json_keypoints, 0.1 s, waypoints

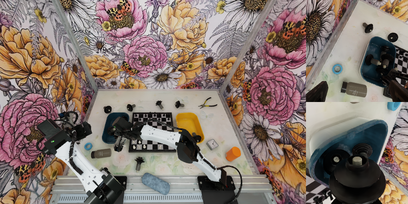R 271 266 115, 41 53 -74, 6 80 60, 27. L 207 435 255, 69 9 -72, 35 -91 22, 92. Camera -129 61 887, 64 -1 -77, 0 -100 1
{"right": {"points": [222.3, 202.6, 203.8, 269.8, 247.7, 100.5, 272.5, 285.1, 128.8]}, "left": {"points": [124.9, 424.0, 341.5, 227.0, 383.7, 267.3, 187.8, 485.9, 242.7]}}

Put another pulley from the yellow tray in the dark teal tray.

{"right": {"points": [226.7, 204.5, 174.5, 271.9, 260.5, 78.1, 273.1, 276.6, 90.0]}, "left": {"points": [124.9, 423.6, 342.3, 226.8, 382.9, 268.0, 187.9, 485.3, 243.5]}}
